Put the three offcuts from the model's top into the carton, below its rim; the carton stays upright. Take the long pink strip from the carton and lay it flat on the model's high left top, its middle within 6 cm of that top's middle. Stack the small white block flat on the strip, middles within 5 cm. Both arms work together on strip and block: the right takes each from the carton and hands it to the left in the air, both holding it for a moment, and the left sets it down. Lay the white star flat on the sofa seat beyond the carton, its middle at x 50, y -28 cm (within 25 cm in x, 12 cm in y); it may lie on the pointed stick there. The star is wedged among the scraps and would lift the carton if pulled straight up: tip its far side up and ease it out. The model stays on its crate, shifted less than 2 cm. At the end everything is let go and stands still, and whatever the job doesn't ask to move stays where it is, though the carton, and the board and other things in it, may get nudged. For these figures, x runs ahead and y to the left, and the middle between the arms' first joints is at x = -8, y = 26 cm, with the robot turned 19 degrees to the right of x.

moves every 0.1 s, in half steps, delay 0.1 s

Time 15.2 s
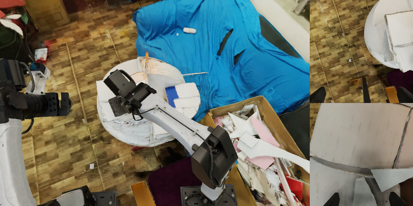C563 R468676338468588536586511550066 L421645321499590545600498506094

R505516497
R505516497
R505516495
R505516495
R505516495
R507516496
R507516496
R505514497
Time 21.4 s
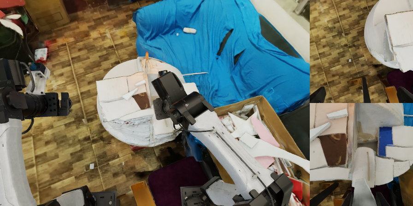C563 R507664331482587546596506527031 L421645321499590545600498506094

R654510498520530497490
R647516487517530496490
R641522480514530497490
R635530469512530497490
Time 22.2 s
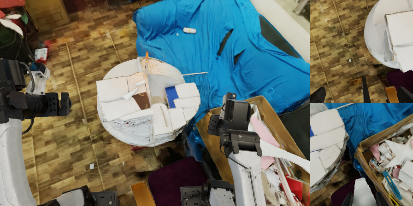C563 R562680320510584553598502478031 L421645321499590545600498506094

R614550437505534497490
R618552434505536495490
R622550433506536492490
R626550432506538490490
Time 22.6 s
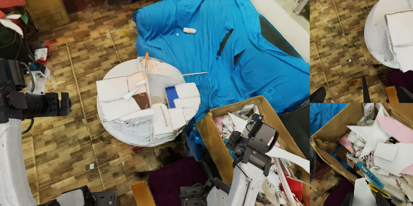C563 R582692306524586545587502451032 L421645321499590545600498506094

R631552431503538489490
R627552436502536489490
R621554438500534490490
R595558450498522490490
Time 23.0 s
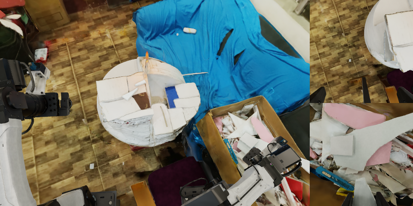C563 R599703292533587536572501431032 L421645321499590545600498506094

R577560463498512490490
R554566475497502495490
R540574478496500499490
R526564488496498501490
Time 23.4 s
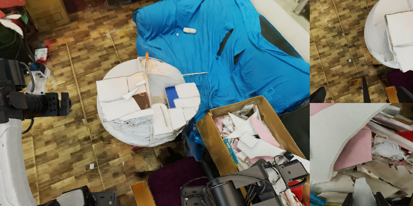C563 R609718283532591526562500422032 L421645321499590545600498506094

R519556495496498501490
R512538499498498500490
R506530499498498500490
R504514499
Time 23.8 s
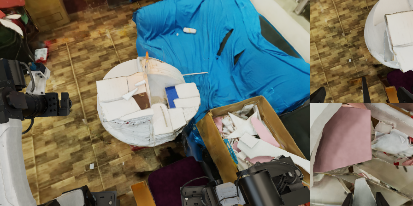C563 R609730281526594523563502422032 L421645321499590545600498506094

R506504499
R506498499
R506498499
hold
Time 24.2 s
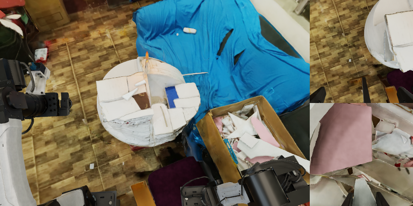C563 R610732281526594523563501422032 L421645321499590545600498506094

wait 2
R499498496
hold
R500498498498500500516
R500498498498500500516
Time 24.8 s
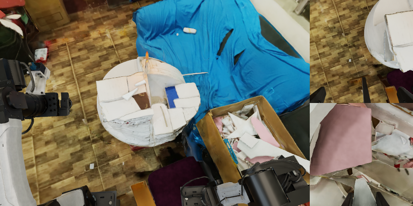C563 R610732281527594523563501422032 L421645321499590545600498506094

R488490495499500504514
R478480493500502508500
R470446497504504507500
R470412503507504502500
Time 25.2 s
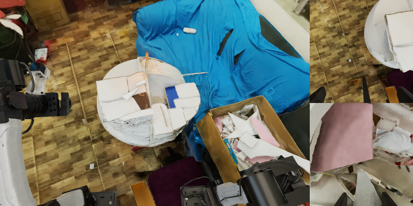C563 R609731281526594523563501422046 L421645321499590545600498506094

R465386519512502497500
R459376535513500495500
R431392556512486499525
R406408564509476504525
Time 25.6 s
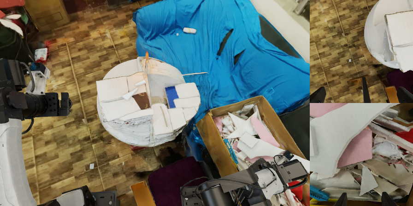C563 R607712285534590528565499424052 L421645321499590545600498506094

R387422571506468507514
R384422571504466507500
R386416575505464503500
R391412576506466499500
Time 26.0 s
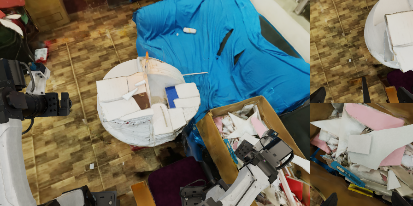C563 R590698299528587541582501442071 L421645321499590545600498506094

R393412577507466496500
R396410579509466496500
R395412577510472498500
R395414575510476498500
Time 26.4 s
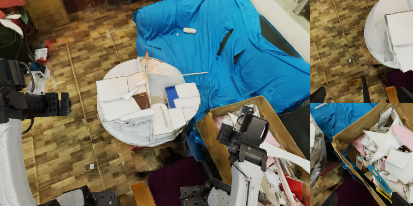C563 R570685315515584552595502469071 L421645321499590545600498506094

R386422571510482500500
R384428565508488500500
R380434556509494502500
R381436552511500503500
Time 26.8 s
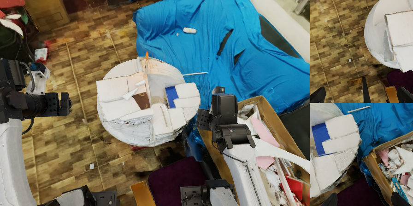C563 R547675327504583556600502490071 L421645321499590545600498506094

R375446543509506504500
R372454539508512506500
R364460535506516507500
R363464531506518509500
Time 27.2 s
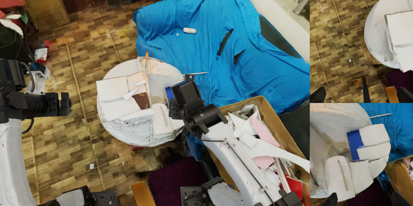C563 R522669335498582557600504499071 L421645321499590545600498506094

R361464528506518507500
R360464526506516507500
R365468531506516507500
R372476533504514507500
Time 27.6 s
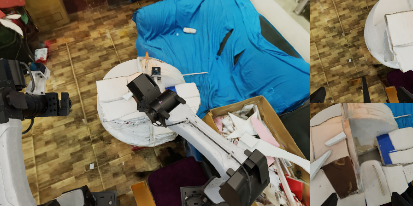C563 R494667339495582557600507499071 L421645321499590545600498506094

R397486533503512505500
R418492534505510503500
R450494524504508501500
R470490520504508499500
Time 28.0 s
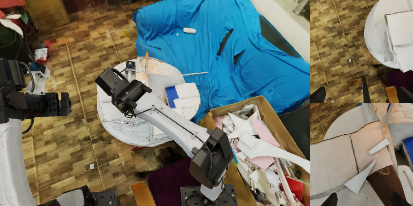C563 R475667344492582557599511498071 L421645321499590545600498506094

R490484511504506499500
R501482506506506499500
R508486500505506497500
R508486500505506497500
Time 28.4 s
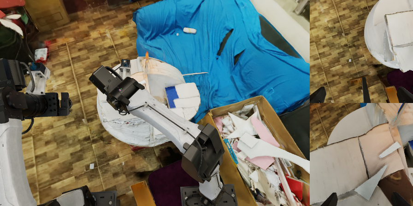C563 R470667347492582557599512497071 L421645321499590545600498506094

R508486500503506497500
R509486502503506497500
R509486502504506499500
R507486502506506499500
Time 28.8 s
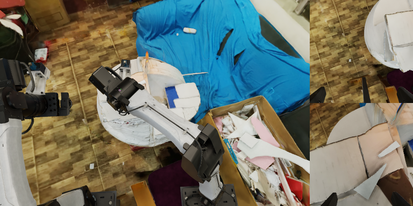C563 R471667346492582557599511497071 L421645321499590545600498506094

R507486502506506499500
R507486502506504499500
R507486502506504499500
R507486502506504499500
R507486502504504499500
R502492510506506501500
R500498516509506502500
R500516525509508502500
R501536529508510500500
R504544526506510499500
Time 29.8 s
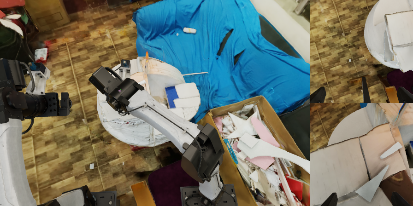C563 R470669347492581558599512497071 L421645321499590545600498506094

R505544521506508499500
R508532517506508499500
R509522512506508499500
R507506513506508499500
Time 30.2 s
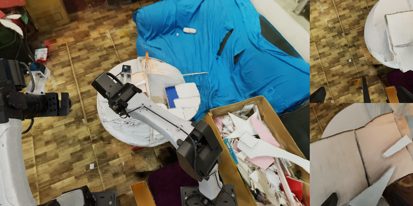C563 R470677348493582557599511496071 L421645321499590545600498506094

R507504511506508499500
R509502510503506497500
R509504510503506497500
R508504508503506497500
R508502508503506497500
R508502508503506497500
R508504508503506497500
R508504508503506497500
R508502508503506497500
R508504508503506497500
R508502508503506497500
R508502508503506497500
R508502508503506497460
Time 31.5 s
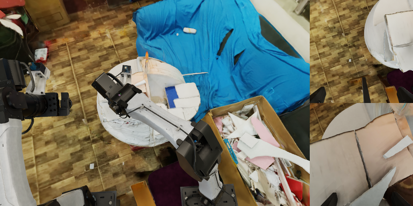C563 R470677348493582557599511496071 L421645321499590545600498506094

R508502508503506497460
R510502508503506497460
R512504505503506495468
R507504504501504498475
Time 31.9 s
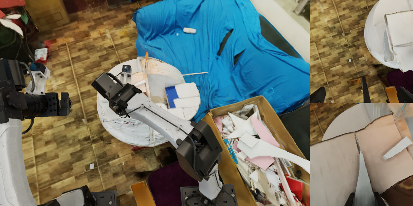C563 R470677349494581558599512495026 L421645321499590545600498506094

R507502504501504498476
R516494498499504494476
R522486490495504489490
R524450488495504489490
R521412487495502489490
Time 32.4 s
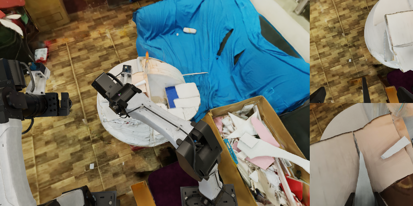C563 R471676348495582557599510494026 L421645321499590545600498506094

R522392489501500496490
R530394487504500499490
R566430474503496497490
R594442465505494497490
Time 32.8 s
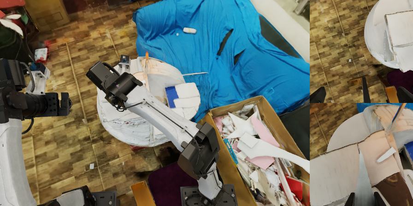C563 R471663348496581558599510494026 L421645321499590545600498506094

R636454459507492496490
R649460462511488502490
R654478465509486502490
R649494468506482501490
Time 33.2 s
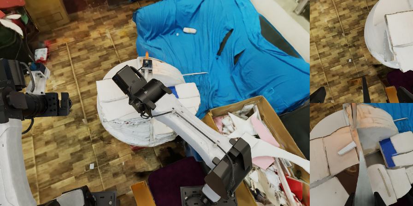C563 R495662342500582557600504494026 L421645321499590545600498506094

R641504470506482501490
R638510467506480499490
R633512462506484501490
R628514459506488501490
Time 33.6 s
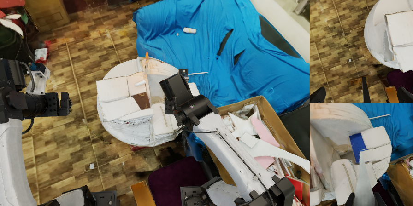C563 R524667335503583556600501494026 L421645321499590545600498506094

R620520452506494501490
R615526449506498501490
R611534440505504503490
R612536436505510503490
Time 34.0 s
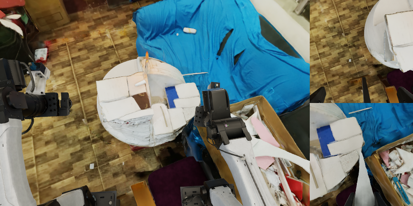C563 R546672328507583555599500488026 L421645321499590545600498506094

R606542429505516503490
R599546426507520502490
R597548423507524502490
R597548425508528500490
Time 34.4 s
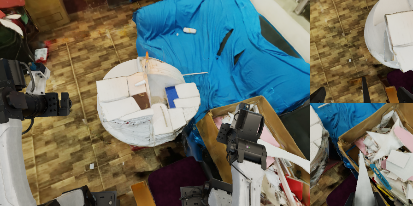C563 R569682313517585550595500468026 L421645321499590545600498506094

R603546426509530496490
R610546428508530492490
R618544426508532490490
R626542426507534486490
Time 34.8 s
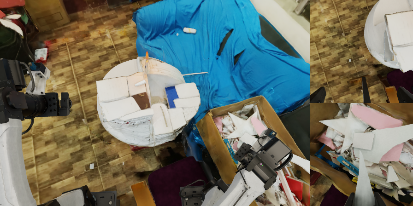C563 R590695293531587539578500438026 L421645321499590545600498506094

R622548427503532487490
R621548430503532487490
R598550447501520487490
R583554459501510487490
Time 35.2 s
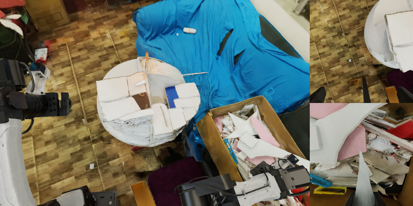C563 R607708277536590525558500419026 L421645321499590545600498506094

R558562476498500492490
R541572482497496497490
R527564491498494499490
R520556497498496499490
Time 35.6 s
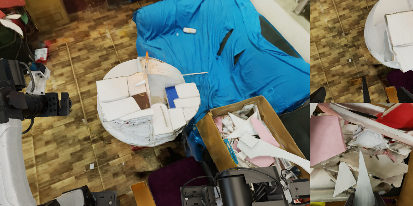C563 R612723271531593520554500416026 L421645321499590545600498506094

R515538503500496498490
R508528506500496500490
R508512506
R508500506503496495490
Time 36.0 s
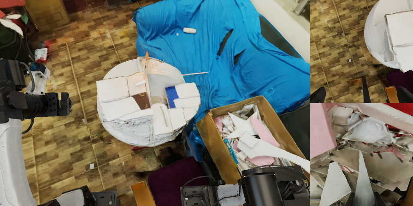C563 R612731269527594518554501416026 L421645321499590545600498506094

R508494506503496495490
R506494507503496495490
R502494508503496497490
R502494508
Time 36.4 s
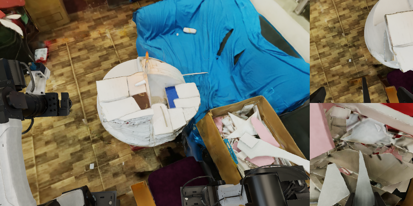C563 R612731269528594518554500416026 L421645321499590545600498506094

R502496508
R502496508
R502496508
R500496508
R500496508
R499496506
R499496506
R499496506
R500496508504496499516
R500496508504496499516
R488486509505494503514
R474478510508492506500
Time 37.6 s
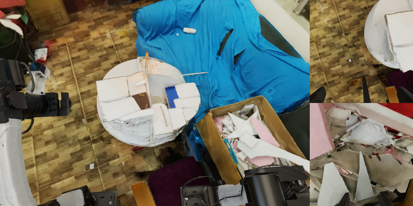C563 R612731269528594518554500416040 L421645321499590545600498506094

R467442516512490505500
R464410523517488502500
R459384537518484498500
R456374548519482495500
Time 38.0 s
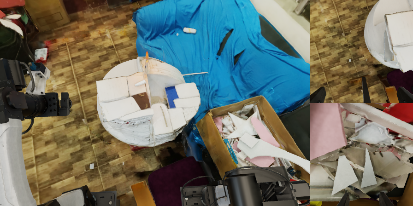C563 R610722271530593522558501418040 L421645321499590545600498506094

R432388566516476498534
R406408580514468505534
R386424591512464507517
R382428592510466508500
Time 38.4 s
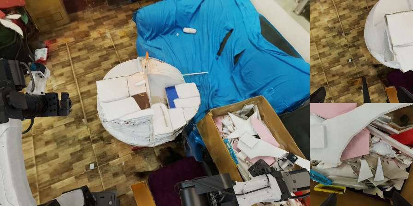C563 R603704281534588532570499428073 L421645321499590545600498506094

R385422596509466504500
R393416594508470500500
R399414594510470500500
R401414594510472498500
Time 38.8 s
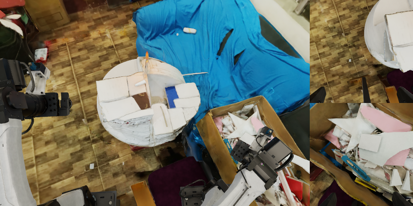C563 R584692300524586546588501452073 L421645321499590545600498506094

R399414594512470497500
R398414599512468497500
R394422598510468498500
R390424597510466500500
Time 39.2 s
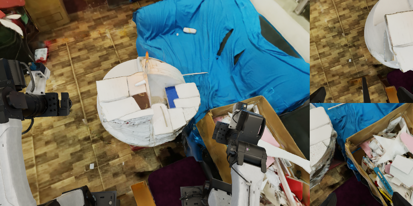C563 R567681315512583555597501476073 L421645321499590545600498506094

R381430595511464502500
R377430596511462503500
R369434596514462505500
R364440593512460507500
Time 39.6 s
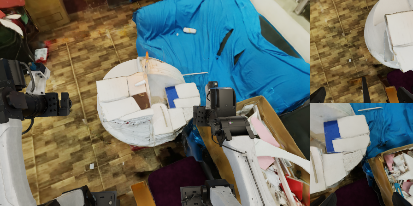C563 R543673331496584553600502505073 L421645321499590545600498506094

R356450586508460508500
R351454583507458511500
R345456583505456511500
R340460580503452512500
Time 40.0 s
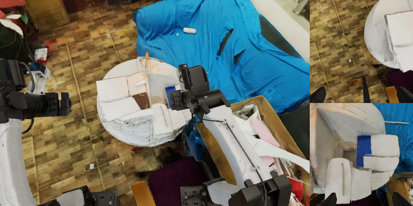C563 R521670345483585550596503528073 L421645321499590545600498506094

R347464572503454512500
R356474560501456512500
R382484541500464508500
R401490532500470508500
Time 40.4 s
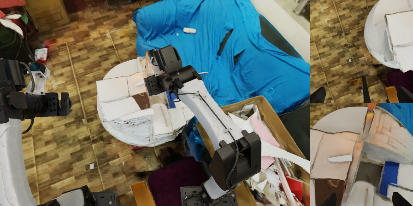C563 R497667358468584545587507548073 L421645321499590545600498506094

R431490519499478506500
R449488512501484506500
R470486503501490504500
R481484498501492504500
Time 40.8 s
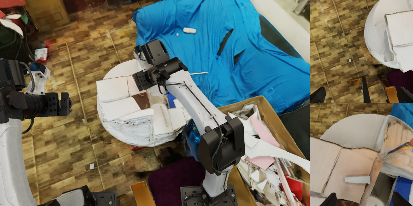C563 R487669363463583541582509556073 L421645321499590545600498506094

R485484497501494504500
R487486497501494504500
R487486497
R487486497
R487486497
R487486499
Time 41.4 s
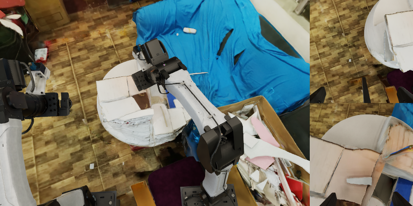C563 R487668363462583541582509557073 L421645321499590545600498506094

R489488498
R491492498
R495498497
R496498499
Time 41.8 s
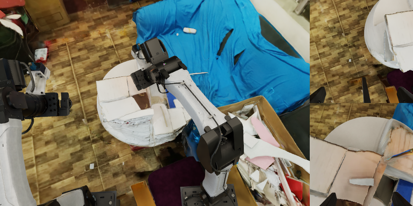C563 R486667363461583541581509558073 L421645321499590545600498506094

R496498499
R496496499
R496498499
R496498499
R496496499
R496496499
R496496499
R496498499
R489502507503496503500
R482508512507492504500
R476528518507490504500
R473548523509488504500
R479560515504490501500
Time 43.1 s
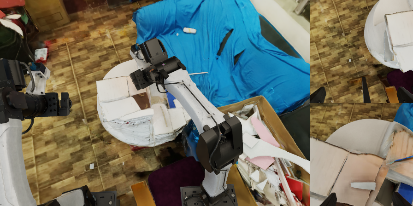C563 R484668364459581541579509561073 L421645321499590545600498506094

R484562510502494501500
R489544505502496501500
R492534502502498501500
R493518504
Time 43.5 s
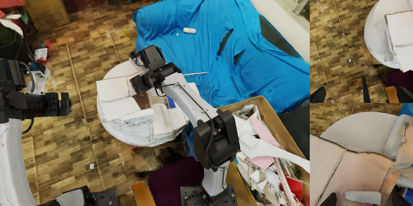C563 R483677364459582539577509563073 L421645321499590545600498506094

R495512503
R495510503
R496512501
R496512501
